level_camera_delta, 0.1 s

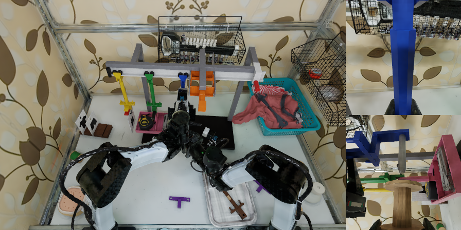R 19 698 465, -58 -8 81, -11 99 2, 44. L 27 601 566, 7 0 100, 100 0 -7, 14. Camera 881, -2 78 62, 100 2 0

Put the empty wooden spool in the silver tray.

R504506501504498495456 L499501500500500500515
